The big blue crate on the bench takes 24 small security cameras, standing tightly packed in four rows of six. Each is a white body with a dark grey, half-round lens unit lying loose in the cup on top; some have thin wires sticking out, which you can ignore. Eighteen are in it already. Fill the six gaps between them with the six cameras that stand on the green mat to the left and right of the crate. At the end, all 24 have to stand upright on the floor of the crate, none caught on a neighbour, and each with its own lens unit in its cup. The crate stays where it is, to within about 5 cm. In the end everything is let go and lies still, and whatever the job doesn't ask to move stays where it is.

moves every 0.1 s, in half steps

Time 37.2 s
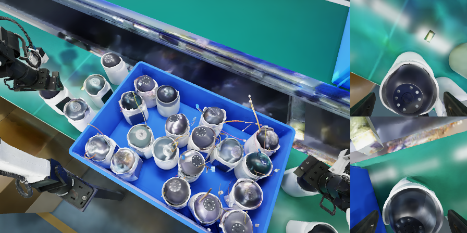C565 R606654270528592528571500429094 L385654352501597522600499500094

R502508504 L499508507
R501512502 L500512504
R498512501 L500514504
R498512501 L500512504
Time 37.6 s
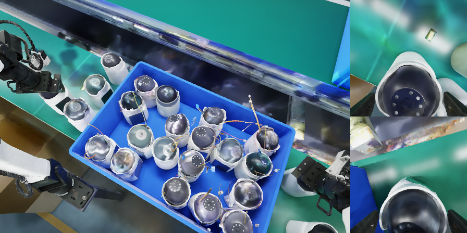C565 R606657270528592528571500429094 L385657352501598522600499500094

R498510501 L500510504
R498510501 L498508505504502503500
R501504502 L499502507
L500498509
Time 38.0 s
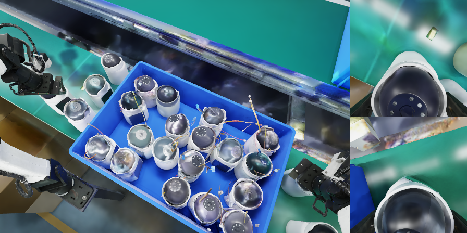C565 R605660269528592528571500429094 L385659351501598521600499500094

R502494504 L499498507
R501494502 L501496506
R501494502 L501496506
R500494500 L501496506
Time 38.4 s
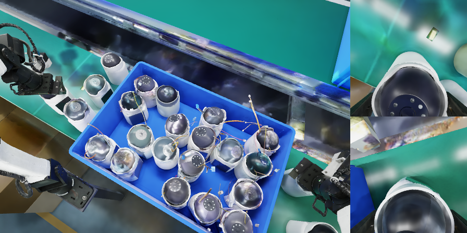C565 R605660270529592528571500429094 L385659351501598522600499500094

R501492502 L501496506
R500492500 L502496504
R500494500 L502498504
R500494500
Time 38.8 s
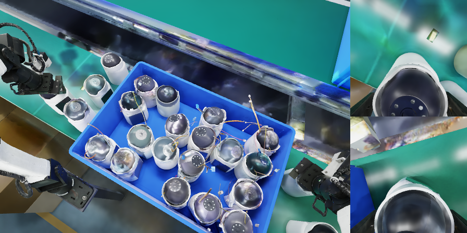C565 R605660270529591529571500429094 L385659352500597523600500500094

R498494501
R500494500
R500494500
R500494500
R500494500
R500496500
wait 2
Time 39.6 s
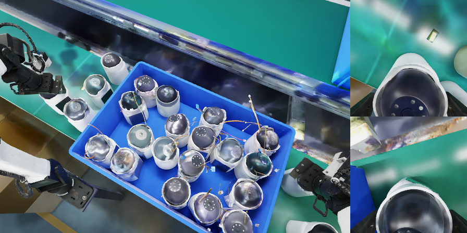C565 R606659270529591529571500429094 L385659352500597523600500500094

hold
R498500501498500501472 L500498500500500500472
R498500501498498501472 L500498500500500500472
R500500500498500501483 L500498500500500500482
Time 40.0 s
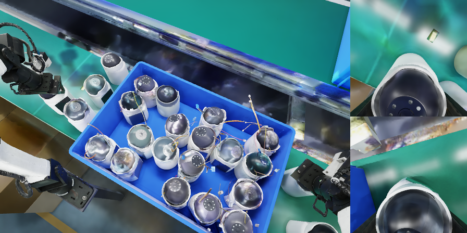C565 R606659270529591529571500429084 L385659352500597523600500500085

R498500501498500501483 L500498500500500500482
R498500501498500501483 L502498499502500499482
R496478497 L502468495
R495456494 L503440492
R491418491500492500490 L504384489502512499490
R491380491503484496490 L505334491506524499490
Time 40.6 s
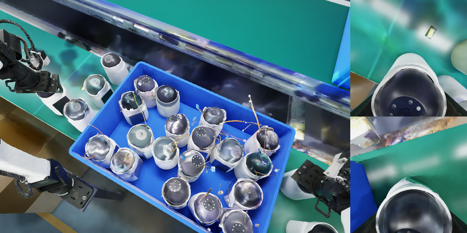C565 R604656268526593526571499430084 L385652351501598521600500497085

R496342500507470492490 L508300494512538501490
R495322504509458491490 L515298484508548498490
R486326513507448492490 L551322458511556499490
R474342515504442494490 L582354439513560498490
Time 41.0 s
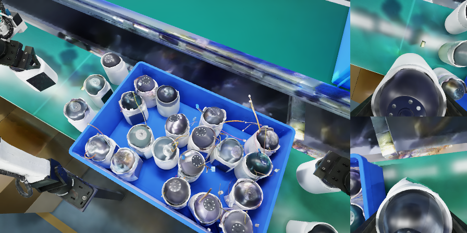C565 R605633270527590534581498441084 L384622355500594533598507480085

R447370534501436497490 L631414422509566496490
R431400555498434501490 L669434418513572494490
R407446575495432504490 L692448424514574491490
R387470589495430504490 L692466429508572489490
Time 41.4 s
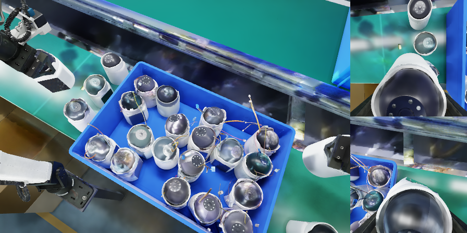C565 R596611279519588545595495470084 L410611344512593534582510443085

R376490590500432504490 L684484439502568490490
R379496591504434503490 L678494446498564490490
R386498592507440501490 L676492447498558490490
R391494598509444500490 L675490450496552491490
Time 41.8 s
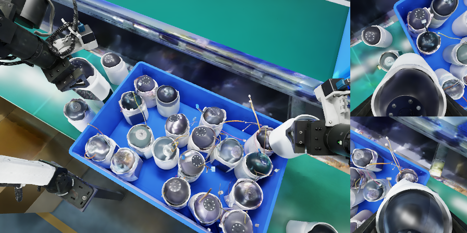C565 R576611293502588547600496503084 L439611335525594525553509415085

R401494595511452499490 L673488458496544491490
R409494588509460500490 L670484462498538490490
R425498571507472501490 L649484465500530491490
R436500561508480503490 L633484468502522490490
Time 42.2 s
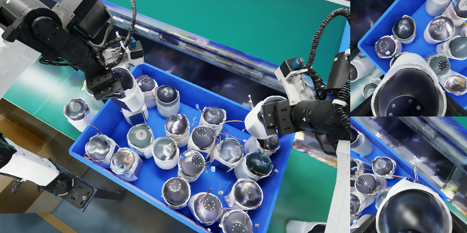C565 R562611305494587549597495522084 L466612327531594514528506404085

R456510543504488503490 L601490479501510493490
R470518534504494503490 L581496488500500496490
R485522529504498503490 L552504502499494498490
R496526529502500504490 L533512509497492499490
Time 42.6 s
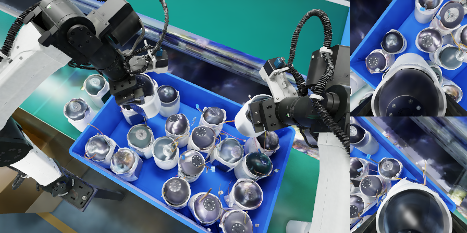C565 R557615307491589545597496526084 L477615325530595511523504403085

R500526529 L520518510496492502490
R502520532505500502490 L519520511498492501490
R501518530 L517514508499494498490
R500502529509500500490 L516508506499494498490
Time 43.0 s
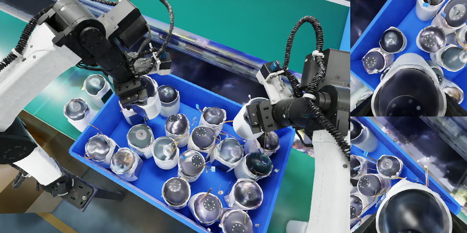C565 R557618307491590543597498526084 L478618326527596510524503403085

R500502529509500500490 L515502504500496496490
R499502527509500500490 L517498503500496496490
R501502526507500501490 L517496503502496495490
R500502524507500501490 L515496504502496495490
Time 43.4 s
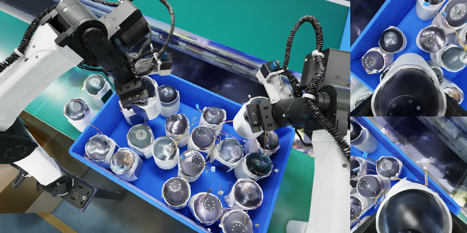C565 R557618308491589544597497526084 L478618326526596509525503403085

R500502522507500501490 L515496504502496495490
R498502519 L511496504
R497504512 L508496503
R496506506 L504496500
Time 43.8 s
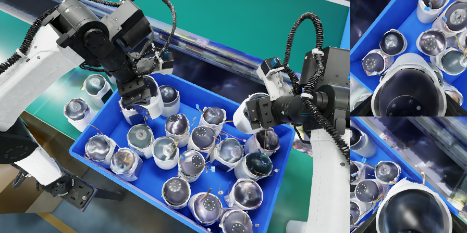C565 R558618311491588547597496525084 L479618326528596510526503404085

R498506501 L503496501
L500496500
hold
L500496500
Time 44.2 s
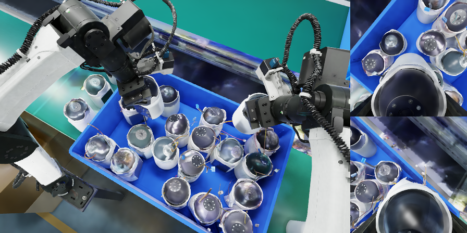C565 R557618311491588547597497525084 L480618326528596510527503404085

hold
hold
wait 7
R499504498 L501504497
R497508499497500499490 L505508496498502501490
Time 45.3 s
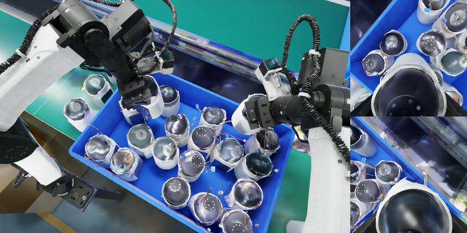C565 R557620311490588546597498526084 L480618326528595511527503404085

R498510501 L506514493
R497504504 L507520492
R497504504 L507520492
L501520493
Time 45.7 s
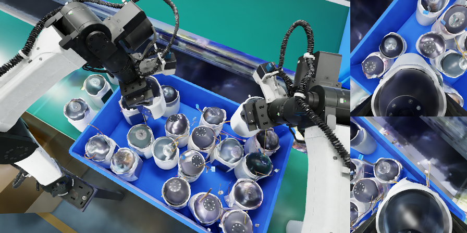C565 R557623311490589544597499526084 L481619326529595511525503403085

R497488504 L499516494
R497486504 L497516495495498504490
R498488501 L495516494495498504490
R499490498502500499490 L495516494495498504490
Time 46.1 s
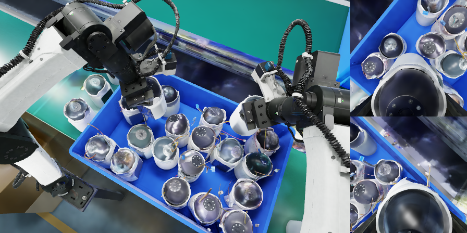C565 R556623312490589545596498526084 L481619326529595511526503403085

R503492496 L495516494495500504490
R503498496 L498514496
R504504498 L502514499
R503510501499502498490 L503516501498500501490
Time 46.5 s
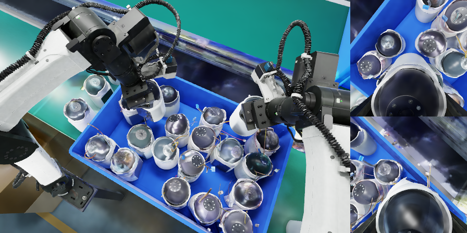C565 R556623312490589544596498526084 L481622326527596509526502403085

R504510503 L503514501
R504508503499500498490 L504512500
R504512505 L505514502500500500490
R504516505 L503514501
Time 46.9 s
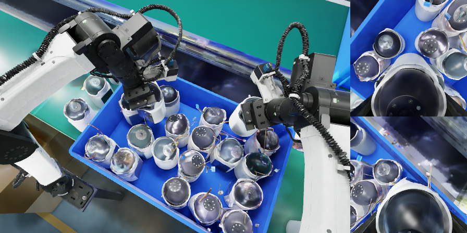C565 R556625312489589544597499526084 L482625326526596508526501403085

R504520505 L504514503
R504520503 L501512502500500500490
R504514503499500498490 L501510502
R504512505 L501510502500500500490
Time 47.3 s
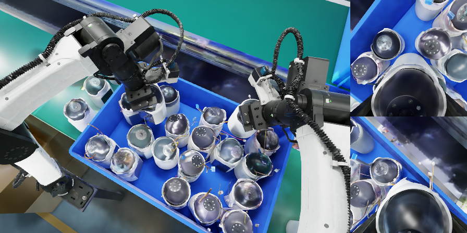C565 R557629313489590543597499526084 L482628326525596508526501403085

R504512503 L501514502
R504516503499500498490 L500512500
R503516501 L500514500
R503510501 L500514500500500500490
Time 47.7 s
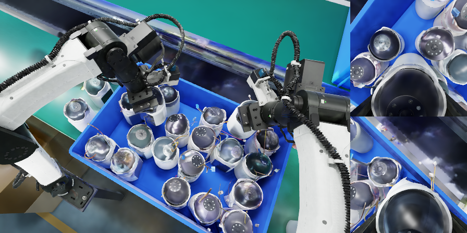C565 R557632313489590542597500526084 L482631326524597507526501403085

R503514501499500498490 L500512500
R503514501 L500510500500500500490
R503510501 L500510500
R503514501499500498490 L500510500
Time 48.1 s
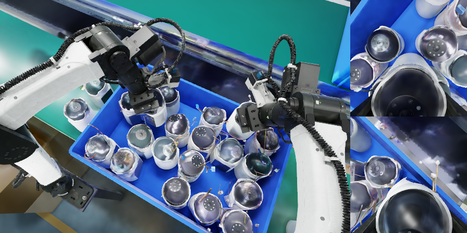C565 R557635313489591541597500526084 L483634326524597507526500403085

R503514501 L500514500501500502490
R503512501 L499514498
R503516501499500498490 L500514500
R503516501 L498514501499500503490
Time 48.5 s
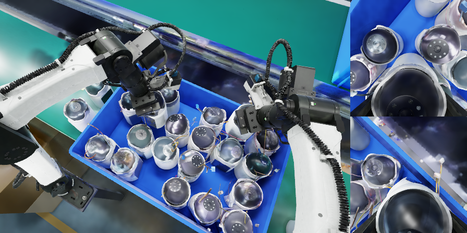C565 R557638313489591540597501526084 L483637326523597506525500403085

R504512503499500498490 L497514504
R503512501 L497512504
R503512501 L496518502
R503520501 L494520501
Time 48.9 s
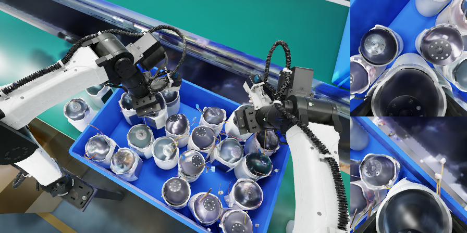C565 R557639314488591540597501526084 L483639326523597506525500403085

R503522501 L496520502
R503520501 L496518502
R503518501 L497514504
R503516501498500496490 L496516502
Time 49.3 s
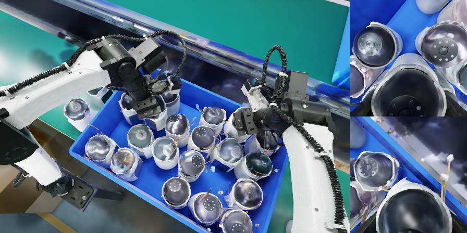C565 R557643314488591539597501526084 L483642326523597505525499403085

R501514502 L496514502501498502490
R501514502 L496514502
R503520501 L496512502
R504522500 L496516502
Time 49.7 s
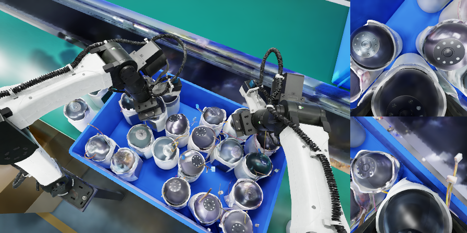C565 R556645314488591539597501526084 L483645326522597505526499403085

R504520500 L494516501
R504518500 L496514502501500502490
R504518500 L496514502
R504512500 L496510502
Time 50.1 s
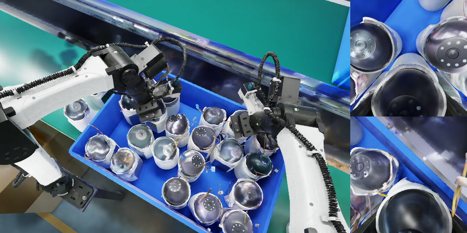C565 R556648314488592538597501526084 L483648326522597505526499403085

R504512500 L496514500
R504512500 L494514501
R504514500 L494516501
R504516500 L496516500
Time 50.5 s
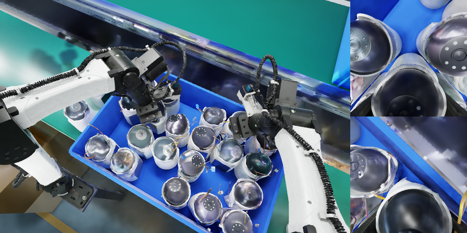C565 R556651314488592538597502526084 L483651326522597505526499403085

R504516500 L496516500
R504516500 L496514502
R504514500 L496514502
R504514500 L496514502
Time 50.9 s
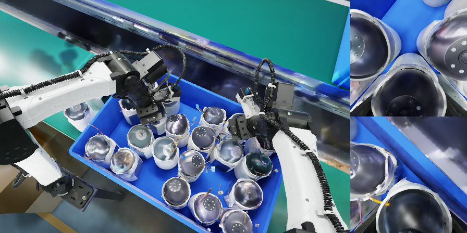C565 R556655314488592538597502526084 L483653326522597505526499403085

R504514500 L496518500
R504514500 L494518501
R504514500 L496516500
R504514500 L496516502
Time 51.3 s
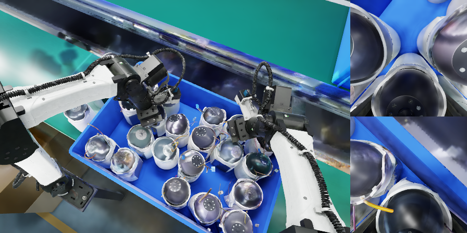C565 R556657314488592538597502526084 L483657326522597505526499403085

R504516500 L496516502
R504516500 L496518500
R504518500 L496514500
R505522502 L494518501
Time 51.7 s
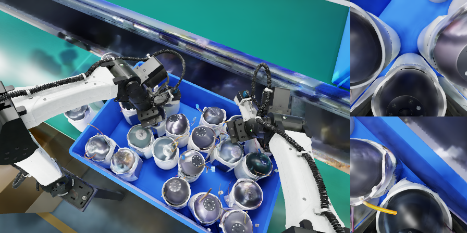C565 R556658313489591539597501526084 L483658326522597505526499403085

R500500500500500500490 L500500500
L500500500500500500490
hold
hold
R500500500500500500514 L500500500500500500514
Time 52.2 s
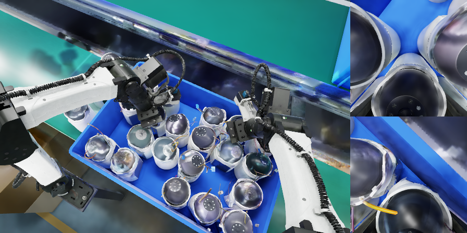C565 R556658313489591539597500526084 L483658326522597506526500403085

R500500500500500500508 L500500500500500500508
R500500500500500500506 L500500500500500500507
R499504494 L496502497
R498504492 L494502496
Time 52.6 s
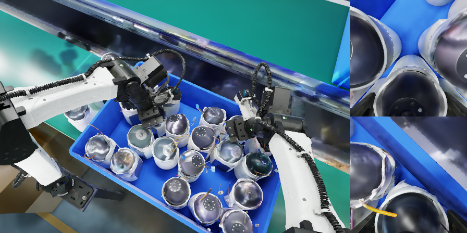C565 R556657314489591541597500526091 L484657327524597506526500403092

R498504492 L494502496
R498482492 L494474496
R498460492 L494446496
R503418488496504500500 L487402500498488501500
R505388482496508500500 L475376499500476500500
R521390441491522500500 L438388496498456501500
